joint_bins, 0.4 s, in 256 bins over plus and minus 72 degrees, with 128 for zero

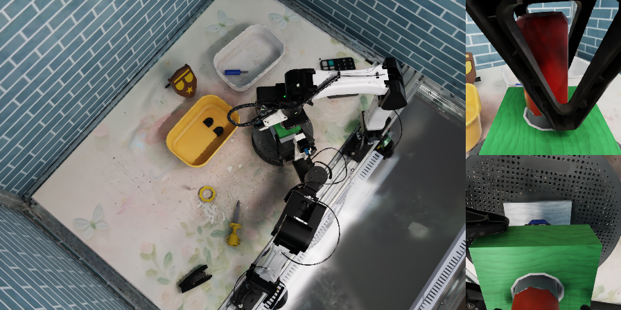R joints 40 96 91 -87 2 -20, 225 -124 178, -1 -5 -100, 87 -49 1, 48. L joints -80 116 40 76 -51 0, 200 -102 137, 87 -50 1, -50 -87 1, 72. Camera 72 344 1417, 17 -21 -96, -79 -62 0

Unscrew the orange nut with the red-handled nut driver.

128 128 128 128 128 207 130 128 128 128 128 128 128 84
